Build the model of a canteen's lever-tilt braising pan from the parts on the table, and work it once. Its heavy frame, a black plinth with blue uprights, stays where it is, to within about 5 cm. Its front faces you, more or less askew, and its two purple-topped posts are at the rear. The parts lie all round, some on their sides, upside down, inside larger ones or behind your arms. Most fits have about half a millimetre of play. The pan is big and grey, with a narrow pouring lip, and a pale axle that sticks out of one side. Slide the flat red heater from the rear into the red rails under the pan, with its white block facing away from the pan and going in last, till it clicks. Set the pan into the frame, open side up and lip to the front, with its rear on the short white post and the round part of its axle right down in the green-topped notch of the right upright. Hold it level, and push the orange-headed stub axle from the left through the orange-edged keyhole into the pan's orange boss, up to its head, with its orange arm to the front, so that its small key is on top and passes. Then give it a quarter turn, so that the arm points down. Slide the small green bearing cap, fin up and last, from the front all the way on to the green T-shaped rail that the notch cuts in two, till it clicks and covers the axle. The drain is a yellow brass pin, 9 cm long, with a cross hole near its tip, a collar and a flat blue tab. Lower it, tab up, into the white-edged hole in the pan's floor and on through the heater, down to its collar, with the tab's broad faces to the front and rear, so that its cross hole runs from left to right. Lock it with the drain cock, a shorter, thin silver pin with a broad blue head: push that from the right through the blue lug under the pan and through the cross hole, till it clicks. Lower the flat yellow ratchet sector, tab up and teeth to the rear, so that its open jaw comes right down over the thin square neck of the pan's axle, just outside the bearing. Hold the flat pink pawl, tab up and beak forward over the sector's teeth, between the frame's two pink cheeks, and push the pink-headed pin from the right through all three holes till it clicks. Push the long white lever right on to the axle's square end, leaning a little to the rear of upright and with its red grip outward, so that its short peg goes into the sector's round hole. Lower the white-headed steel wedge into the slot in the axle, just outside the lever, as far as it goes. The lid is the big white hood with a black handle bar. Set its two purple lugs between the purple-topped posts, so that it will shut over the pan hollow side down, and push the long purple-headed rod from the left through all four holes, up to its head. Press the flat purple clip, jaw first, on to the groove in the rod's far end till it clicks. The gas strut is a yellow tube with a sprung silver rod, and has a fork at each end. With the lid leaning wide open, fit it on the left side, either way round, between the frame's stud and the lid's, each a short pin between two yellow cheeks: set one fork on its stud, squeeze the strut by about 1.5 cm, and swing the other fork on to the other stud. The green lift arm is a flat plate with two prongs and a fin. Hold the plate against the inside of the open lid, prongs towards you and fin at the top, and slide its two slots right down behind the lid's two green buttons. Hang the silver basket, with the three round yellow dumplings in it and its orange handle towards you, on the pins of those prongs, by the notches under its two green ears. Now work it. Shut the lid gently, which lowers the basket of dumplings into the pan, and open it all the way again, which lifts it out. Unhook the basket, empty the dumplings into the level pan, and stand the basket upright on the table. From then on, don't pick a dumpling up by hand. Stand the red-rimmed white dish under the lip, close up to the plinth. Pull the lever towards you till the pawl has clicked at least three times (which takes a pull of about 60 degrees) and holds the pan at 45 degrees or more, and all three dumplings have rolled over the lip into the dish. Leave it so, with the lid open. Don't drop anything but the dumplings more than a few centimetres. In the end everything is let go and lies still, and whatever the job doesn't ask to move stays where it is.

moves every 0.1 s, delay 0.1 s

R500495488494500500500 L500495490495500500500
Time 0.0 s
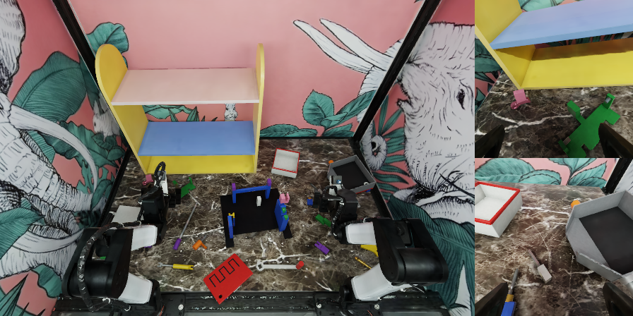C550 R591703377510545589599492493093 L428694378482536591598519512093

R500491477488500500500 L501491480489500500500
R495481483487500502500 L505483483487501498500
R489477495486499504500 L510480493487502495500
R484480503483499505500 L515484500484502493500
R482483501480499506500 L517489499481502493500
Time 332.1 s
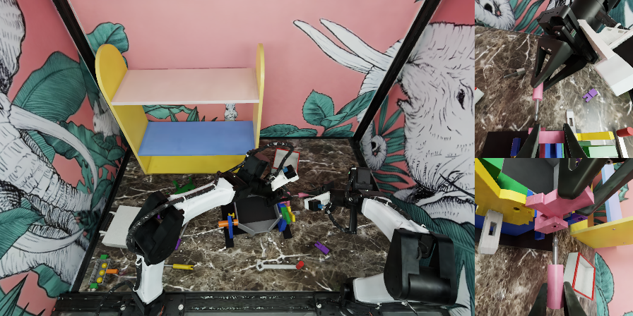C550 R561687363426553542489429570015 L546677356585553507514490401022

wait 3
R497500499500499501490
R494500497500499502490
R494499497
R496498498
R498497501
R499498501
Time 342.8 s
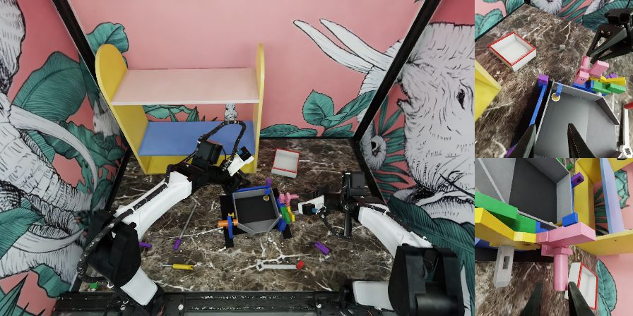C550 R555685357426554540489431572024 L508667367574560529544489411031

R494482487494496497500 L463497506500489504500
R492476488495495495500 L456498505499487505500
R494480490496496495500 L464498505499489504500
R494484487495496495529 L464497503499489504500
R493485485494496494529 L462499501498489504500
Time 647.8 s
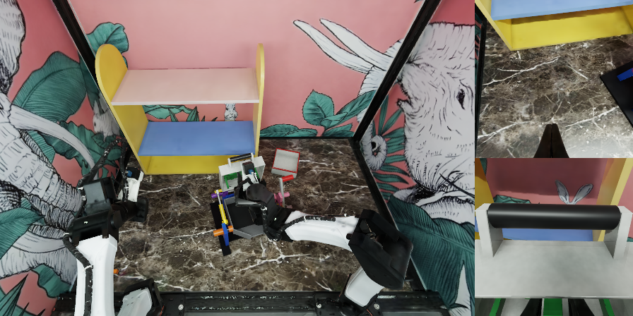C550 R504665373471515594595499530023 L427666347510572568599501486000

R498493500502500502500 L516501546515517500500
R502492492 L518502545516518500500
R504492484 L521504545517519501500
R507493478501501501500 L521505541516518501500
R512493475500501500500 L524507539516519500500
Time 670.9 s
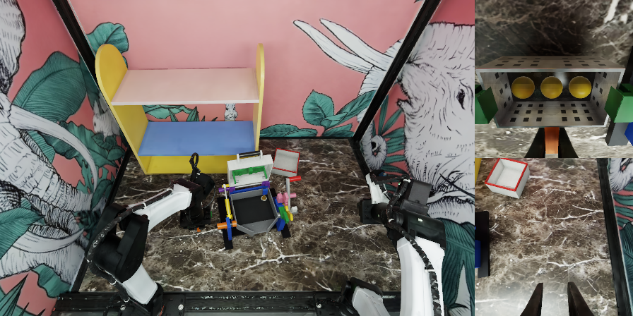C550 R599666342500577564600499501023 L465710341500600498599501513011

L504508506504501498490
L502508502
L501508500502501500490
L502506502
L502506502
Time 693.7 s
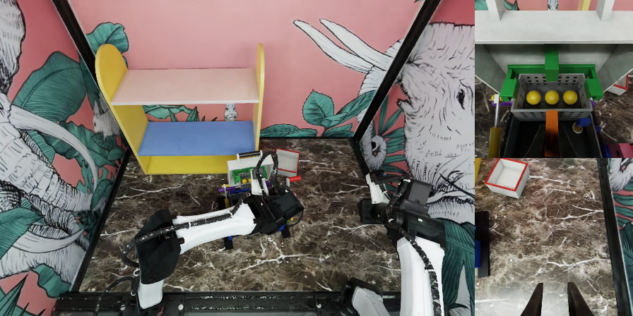C550 R599666342500577564600499501023 L514671360483547587598500520011

L500513500
L500515500
L501513500
L502509501
L502507501
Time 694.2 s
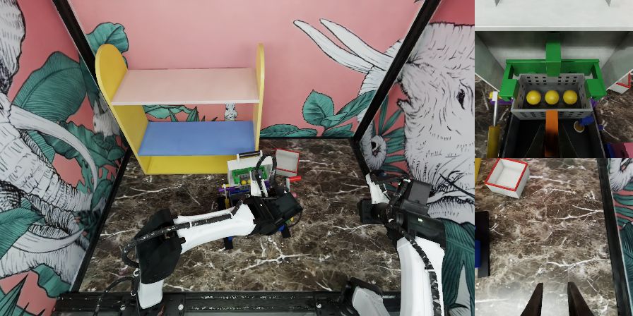C550 R599666342500577564600499501023 L513673360483547586598500520011

L502507501
L502507501
L501507501
L502507501
L501507501
L501507500
L501505500
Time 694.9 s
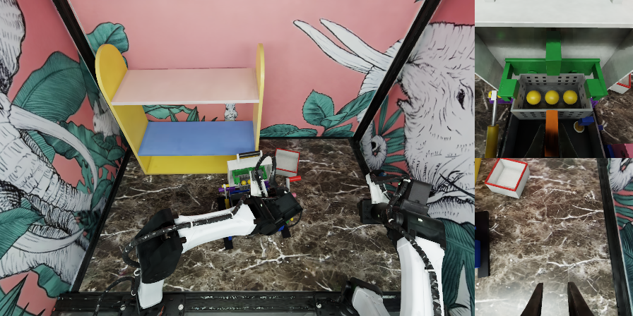C550 R599666342500577564600499501023 L514674361482548586598500520011

L501502500
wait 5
R496493506498494495500 L500500500500500500514
R493486512496488490500 L500499500500500500514
R487477521496482485500 L500499500500500500512
R485472525496480482500
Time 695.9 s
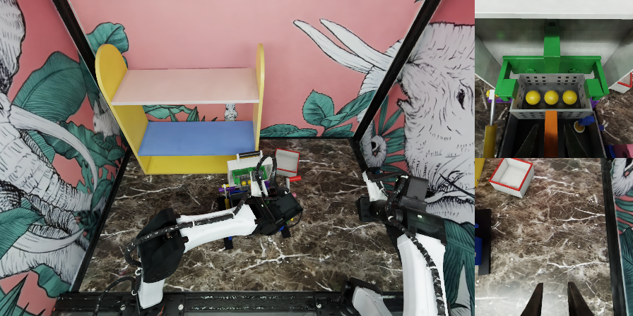C550 R596664344499577563600495508023 L514674361482548586598500520023

R482474524496479482500 L498495492
R481475522497479481500 L498493485499499501500
R489482513498486486500 L497493485
R487485513498486486500 L499489483499500502500
R483485515498485485500 L500487483
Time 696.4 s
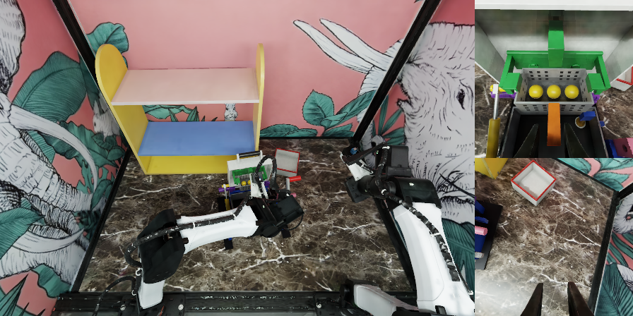C550 R588654355496579561591478535023 L514675358481549585598500521023

R484486514498487487500 L499487486
R481485516499486487500 L496486488499501503500
R480485515499485486500 L492486490498501503500
R484487512499488488500 L492487492498501502500
R478488513500486488500 L485483495495502502500
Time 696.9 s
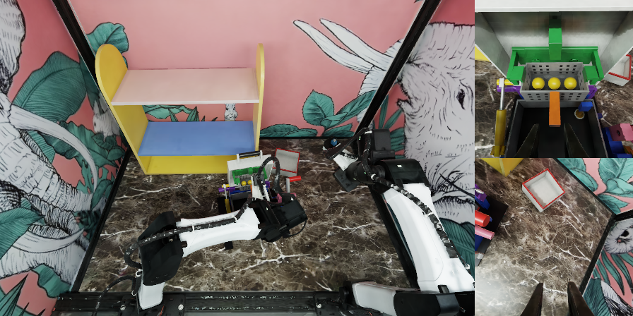C550 R578649362496580560578465552023 L514673355481550584598502521023

R476489513499486486500 L478480498491503502500
R479489511500488488500 L479479499491503502500
R476490512500487488500 L469475499488503502500
R477491510500487487500 L462475498486504503500
R477490510501488487500 L463476495486505502500
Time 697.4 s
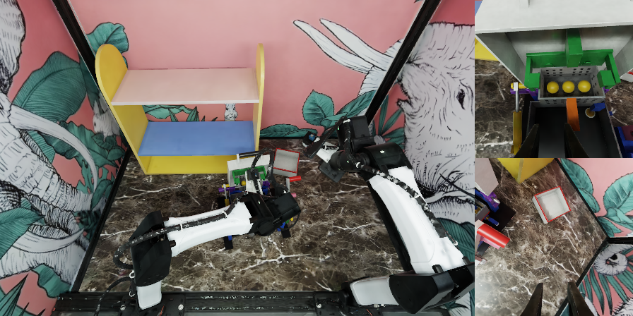C550 R567644368495580560561455565023 L506669356480558579598508520023

R473492509501487487500 L460475491485506501500
R475494507500488487500 L459478487485507501500
R473493508501487487500 L455481485483508502500
R469493507502486487500 L454482482483509501500
R467494505502486486500 L454484479483510500500
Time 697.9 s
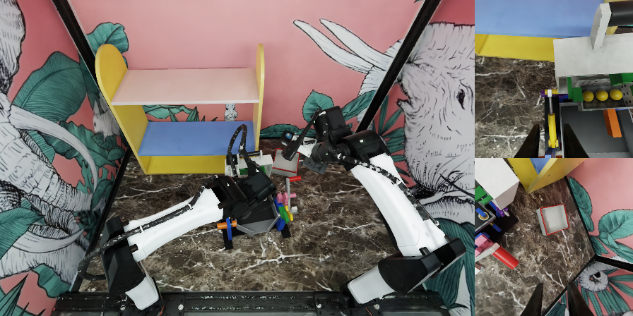C550 R554641371493579561543447573023 L492660355483568571598508516023

R469494504502487487500 L459487477484511500500
R468495503502487487500 L459493478485512499500
R468496502502487486500 L458498479485513499500
R468497501502487486500 L459502480485514499500
R466498499503487486500 L461502481487515497500
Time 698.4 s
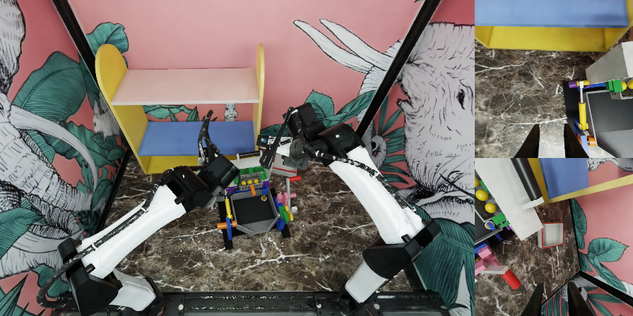C550 R538638373491577563521440577023 L474655352489578561599507509023

R466500497503487486500 L463504480489516496500
R466500496504487487500 L465506481491516496500
R465500495504487488500 L470505483494516495500
R464502494504488489500 L474505487497516494500
R462502493504488490500 L475506490500516494500
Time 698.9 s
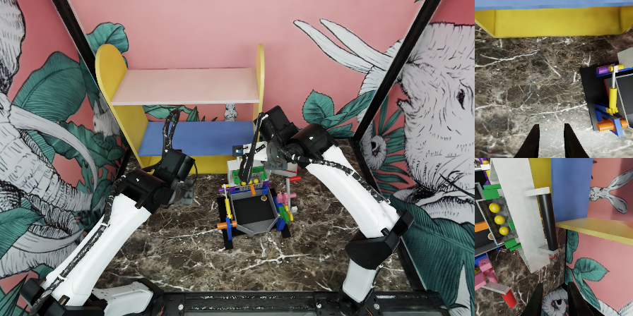C550 R522637371487575565498435576023 L455657348496585553600504501023

R473503495503492492500 L487503493501514495500
R485512507502496493500 L487502494505514495500
R494520518501499495500 L483503494507515495500
R496521521501500496500 L480504494507512495500
R497518518501501497500 L480503493509510496500
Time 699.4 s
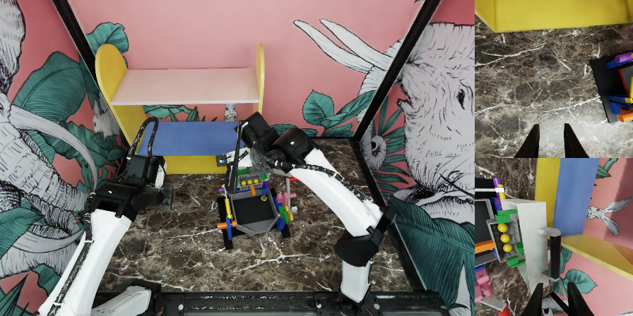C550 R512639370485574565486433573023 L442661345502585552600500496023

R497512512 L486503496510510497500
R498506508 L486505495509509498500
R500504506 L489501497509507498500
R501504505 L493499498509508498500
R501505505 L497498499509507499500
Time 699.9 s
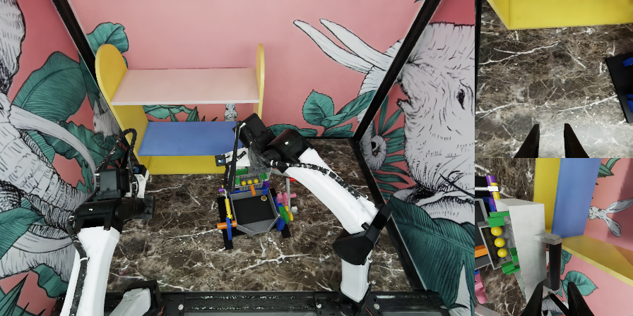C550 R511641372485574566486433573023 L431665342503583556600500496023

R501505504 L499498498508507499500
R501505504 L501497499508507499500
R501504503 L500497499508506499500
R501503502 L501497499507505499500
L501497499507505499500
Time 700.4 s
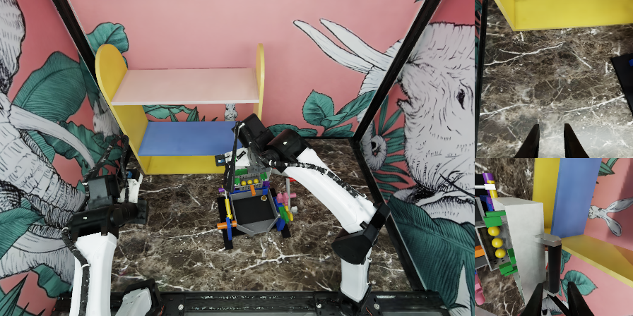C550 R511642373486574566486433573023 L426667340503581559600500495023

L501497500507505499500
L503496500507505499500
L506495501506505499500
L508494502506506499500
L508494502505505499500
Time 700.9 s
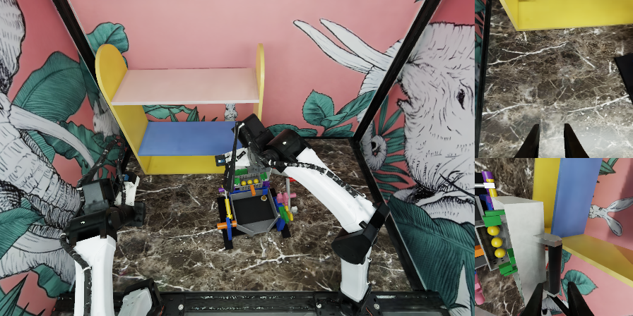C550 R511643373487574566485433573023 L424668340502580560600501495023

L508494502505505499500
L508494502505504499500
L507495502504504499500
L505497501503503499500
L503499501
